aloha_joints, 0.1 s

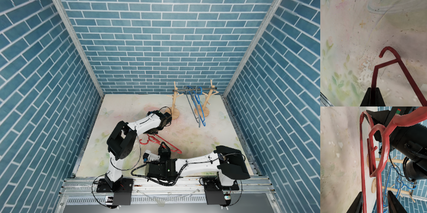R joints 87 102 62 -30 70 -17, 181 31 151, 94 6 -33, 33 -4 94, 33. L joints -43 113 87 -73 -34 -52, 309 147 105, 28 51 -81, 18 -86 -48, 7. Camera -124 65 892, 63 -2 -77, -2 -100 2
[-0.747, 1.970, 1.513, -1.279, -0.600, -0.915, 0.08, 1.513, 1.777, 1.086, -0.519, 1.227, -0.305, 0.36]

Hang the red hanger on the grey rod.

[-0.747, 1.970, 1.513, -1.279, -0.600, -0.915, 0.00, 1.516, 1.753, 1.084, -0.484, 1.206, -0.325, 0.00]
